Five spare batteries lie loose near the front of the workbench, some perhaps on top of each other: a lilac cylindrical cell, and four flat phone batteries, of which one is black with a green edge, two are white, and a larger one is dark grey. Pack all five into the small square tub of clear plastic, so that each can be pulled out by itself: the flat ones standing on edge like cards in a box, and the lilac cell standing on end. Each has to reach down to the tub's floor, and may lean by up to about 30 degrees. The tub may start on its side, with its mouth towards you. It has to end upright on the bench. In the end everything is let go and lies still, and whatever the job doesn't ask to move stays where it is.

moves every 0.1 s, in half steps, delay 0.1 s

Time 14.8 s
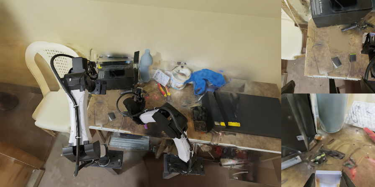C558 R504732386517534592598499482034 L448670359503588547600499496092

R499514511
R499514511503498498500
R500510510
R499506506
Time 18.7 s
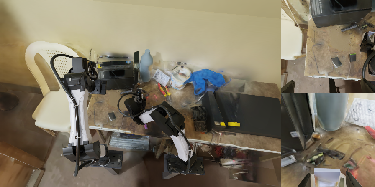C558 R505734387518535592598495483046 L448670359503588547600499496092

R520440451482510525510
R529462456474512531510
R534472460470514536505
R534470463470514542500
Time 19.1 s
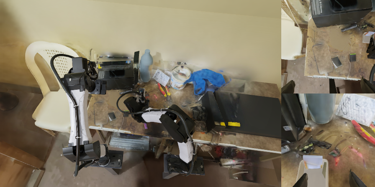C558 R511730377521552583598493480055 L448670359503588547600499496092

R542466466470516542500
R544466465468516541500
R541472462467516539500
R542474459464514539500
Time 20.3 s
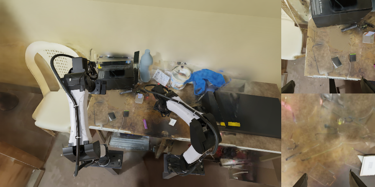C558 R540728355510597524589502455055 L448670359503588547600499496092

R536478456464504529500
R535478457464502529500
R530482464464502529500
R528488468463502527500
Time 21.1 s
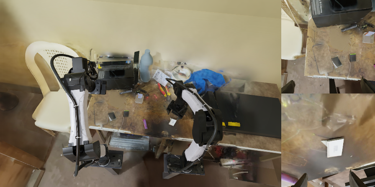C558 R555728345491599485584500446055 L448670359503588547600499496092

R506512495495496504500
R505512496
R508518497
R509520495497500500500
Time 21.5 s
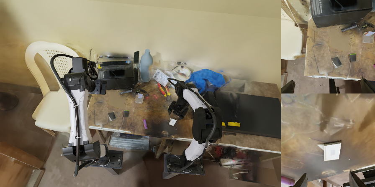C558 R557730346490598484585500447055 L448670359503588547600499496092

R508522491
R510522487493500498500
R509526483490498497500
R509524483492498499500
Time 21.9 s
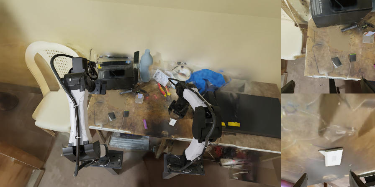C558 R558732348490598485585501447055 L448670359503588547600499496092

R508518481493498498500
R508512481493500498500
R506510482493500498500
R506510482493500498500
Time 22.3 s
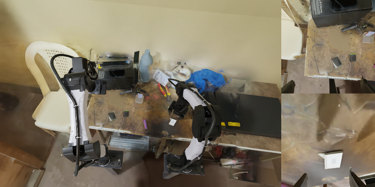C558 R558733347490598484585500447055 L448670359503588547600499496092

R506510482493500498500
R506510482493500498500
R506510482493500498500
R505510483
R504506489
R502502493
R502502496
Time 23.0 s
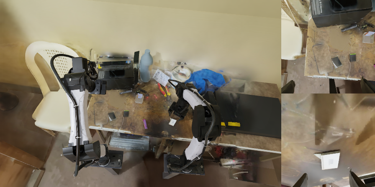C558 R559734346490598482585498447055 L448670359503588547600499496092

R502502496
R502502496
R501502494
R501500494
R501500494
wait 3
R502514496
R502524499
R503528498
R502526499
R502518499
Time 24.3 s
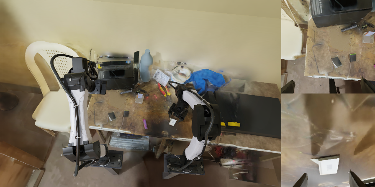C558 R559738345491598481585498447055 L448670359503588547600499496092

R500516500
R500516500
R500518500500502500500
R500518500
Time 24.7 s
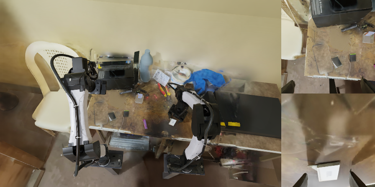C558 R559741345491598481585498447055 L448670359503588547600499496092

R500516500
R500510500
R500504500
hold
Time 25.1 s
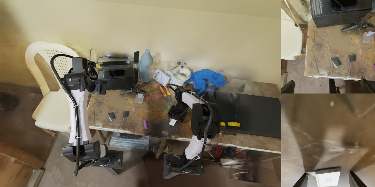C558 R559743345491598481585498447055 L448670359503588547600499496092

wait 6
R500502500500502500495
R500502500500502500495
R500502500500500500492
R498502501498500501492
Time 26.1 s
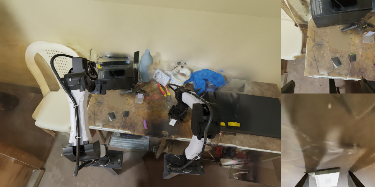C558 R559743345491598481584497446050 L448670359502588547600499496092

R497500502500500503492
R496500501500500503492
R494502502500500503492
R494500502501500502492
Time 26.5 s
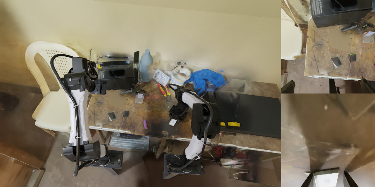C558 R560743345492598481584497446036 L448670359503588547600499496092

R494502502501500502492
R494502502500500503492
R494500502500500503492
R494500502500500503495
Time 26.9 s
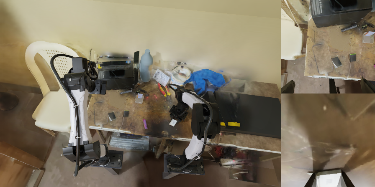C558 R560743345492598481584497446032 L448670359503588547600499496092

R494500502500500503506
R491476515508498504500
R487452526517498502500
R471436534530496499500
R458420544543494496500
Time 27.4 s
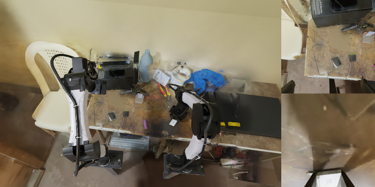C558 R560741345492598483584498446032 L448670359503588547600499496092

R437418545552492492500
R428430542554492488500
R425446531548494487500
R430454525544496485500
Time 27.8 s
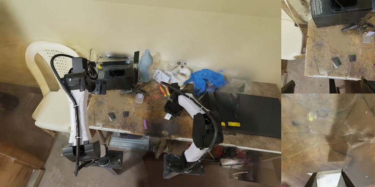C558 R549732352495600508588509453032 L448670359503588547600499496092

R452462517534500488500
R454460519536502487500
R447454524541500488500
R454458519535500490500
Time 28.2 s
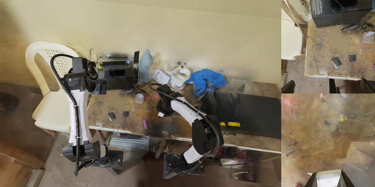C558 R539729356500597526590511459032 L448670359503588547600499496092

R454454519538500490500
R449450526544500488500
R454452519538500490500
R455452521540500489500
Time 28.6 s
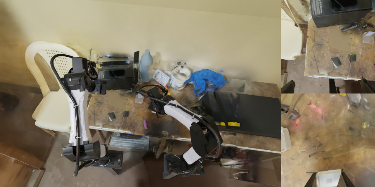C558 R528725359503590543593514465032 L448670359503588547600499496092

R447448530544500488500
R455454523538498490500
R452456523537500489500
R444450532543500486500
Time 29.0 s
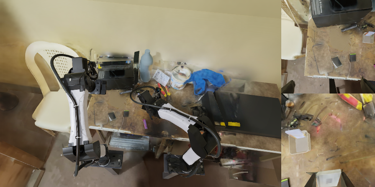C558 R520721363504580559594516471032 L448670359502588547600499496092

R449456526537498489500
R447444530542498489500
R442432533550496489500
R439444536548496487500
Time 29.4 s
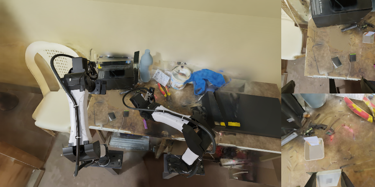C558 R511718367506568573595518476032 L448670359502588547600499496092

R449460536543496484500
R472488535532500485500
R488506530520502487500
R496520521511504488500
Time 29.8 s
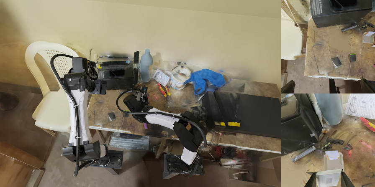C558 R502716373505551586596521482032 L448670359502588547600499496092

R501520514507502489500
R506518508505502491500
R511514504504502492500
R514512504503504490500
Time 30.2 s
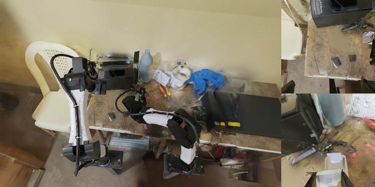C558 R501720376506548587597519483032 L448670359502588547600499496092

R514512504502504493500
R513510507502504493500
R515510506502504493500
R515510506502504493500
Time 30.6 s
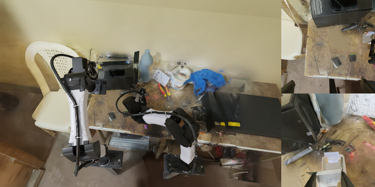C558 R502724376508548587597517481032 L448670359502588547600499496092

R511506504503502495500
R510500503503502495500
R508496501503502495500
R507494502
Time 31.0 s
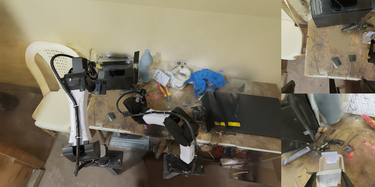C558 R503725377508548587597517481032 L448670359502588547600499496092

R507494502
R507496502
R507494502
R508494501
R508494501
R508494501
R507492502
R507492502
R507494502
R504494502
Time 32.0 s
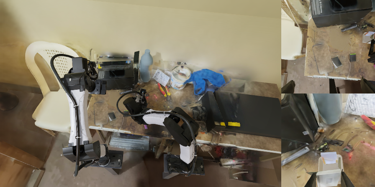C558 R503725377509547588597516481032 L448670359502588547600499496092

R504494502
R507500518505500496500
R509506534508500497500
R511514537507500492500
R509520531505500491500
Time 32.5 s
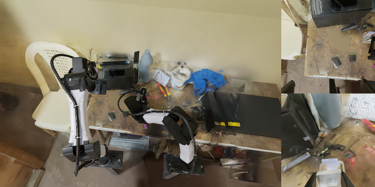C558 R504726381510544589596518480032 L448670359502588547600499496092

R505526522504498492500
R501528514502498493500
R502530509498500494500
R501522504
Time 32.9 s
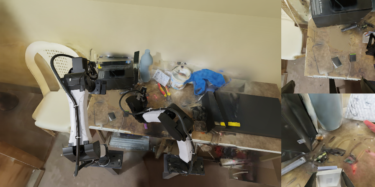C558 R505730384511542590597517481032 L448670359502588547600499496092

R501512507502500499500
R499506511
R499510511503498498500
R499514511502498496500
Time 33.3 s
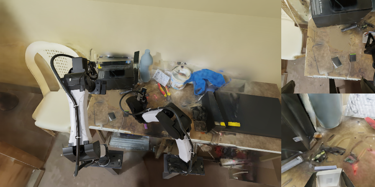C558 R505732386511541591597517481032 L448670359502588547600499496092

R497514510503498495500
R497510510
R499506506
R500502503
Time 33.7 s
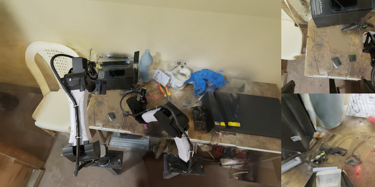C558 R505735387511539591597516481032 L448670359502588547600499496092

hold
hold
hold
hold
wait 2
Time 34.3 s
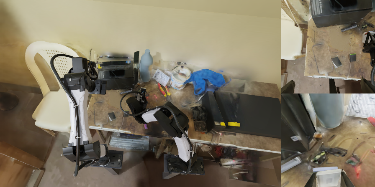C558 R505735387511539591597516482032 L448670359502588547600499496092

hold
hold
R500502503500500500514
R500502503500500500512
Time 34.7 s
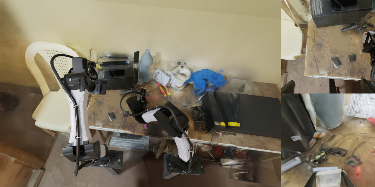C558 R505735387511539591597515482037 L448670359502588547600499496092

R500498503501500502506
R496492501
R496492501
R496492501
R496490501
R497490502
R496492501
R496492501
R496492501
R496492501
R496492501
R496492501
R498492501
R498492501
R497492500
R497494500
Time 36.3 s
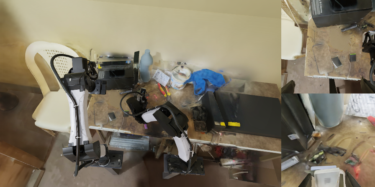C558 R505736387512539591597514482044 L448670359502588547600499496092

R497494500
R497494500
R497494500
R497494500
R497494500
R497494500
R497470490502500503500 L514526499492500499469
R495446478505500506500 L530552499482500499469
R495442478505500506500 L529554498482498499485
R511434468504496505500 L530560499479494499495
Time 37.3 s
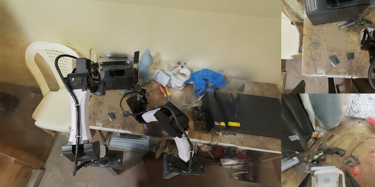C558 R505732387511538592597516481044 L452675359505591542600498493062

R523442456498492501500 L536566500477492500500
R532446447493488498500 L543576499473492498500
R539446449493482498500 L546578499472492500500
R550450450491478495500 L544576498473490501500
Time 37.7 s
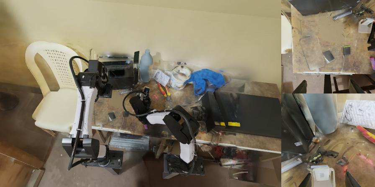C558 R509724381509540591597516484044 L459683359506595532600497493058

R558460451488476492500 L547574498474490500500
R543476468489482493500 L529554498481490502500
R542480466491480495500 L530554496481490502500
R549486459488478492500 L536560497480492501500
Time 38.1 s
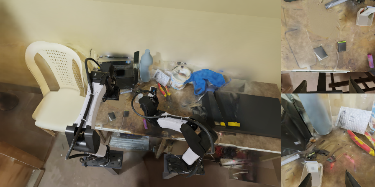C558 R518716375501543590599515492044 L467694359506598520600495494058

R565478450488478492500 L547572495476492502500
R541478465493482495500 L532558495478492502500
R538480464492480493500 L533556494480492501500
R548490457487478490500 L539558494480492501500
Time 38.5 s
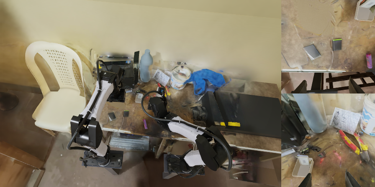C558 R528711369496547588599512498044 L473703359505599509600495496058

R563482450488476492500 L552572492474494500500
R537480466495480497500 L537558491479494499500
R533486464493478495500 L534558491479494499500
R542496456487476493500 L535560493479494499500
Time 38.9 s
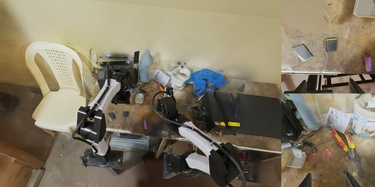C558 R538707364491551586599510504044 L479712359504600500600496497057

R557486449487474493500 L545576492473496498500
R531482462495476497500 L533560489479494499500
R525482464495474497500 L516556495483494501500
R533484458491472495500 L506556501488496502500
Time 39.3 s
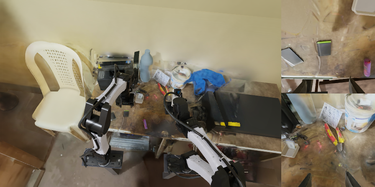C558 R548704359489556582599508508044 L484720359504599490600496497058

R548470454491472495500 L501570504487496503500
R522458473500472497500 L499556496487496503500
R517448476504470499500 L492546496490498503500
R528454468499468498500 L487542500494498502500
